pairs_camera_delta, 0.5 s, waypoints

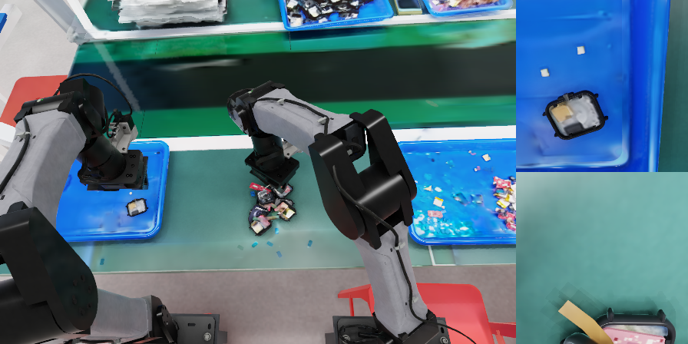R 42 30 747, 17 58 79, 75 45 -49, 31. L -261 25 664, 4 41 91, 100 -2 -4, 57. Camera 702, -5 -46 -89

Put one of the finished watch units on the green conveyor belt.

R: position x=-3 y=-21 z=-60 rotation rx=+3.7 ry=-6.8 rz=-4.8 grip=-6 | L: grip=+1
